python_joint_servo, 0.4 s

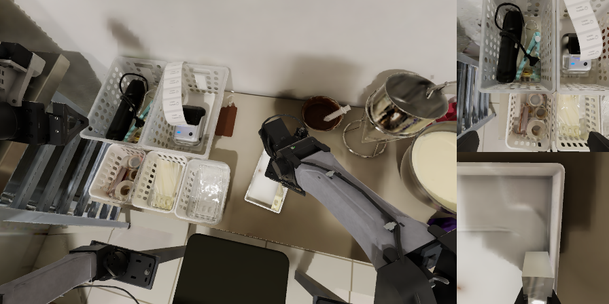R joints 36 113 79 -49 9 46, 325 -101 31, 18 -6 -98, -18 -98 3, 14. L joints 13 76 100 -84 7 11, 275 357 318, 51 0 -86, 1 -100 0, 92. Camera 140 -34 671, 33 16 -93, 20 -98 -10
right.servo_j([0.627, 1.973, 1.375, -0.854, 0.163, 0.800])
right.gripper.move(0.014)
left.servo_j([0.234, 1.324, 1.742, -1.459, 0.123, 0.188])
left.gripper.move(0.092)

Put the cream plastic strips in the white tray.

right.servo_j([0.625, 1.952, 1.410, -0.905, 0.161, 0.798])
right.gripper.move(0.027)
left.servo_j([0.282, 1.310, 1.635, -1.476, 0.223, 0.407])
left.gripper.move(0.033)
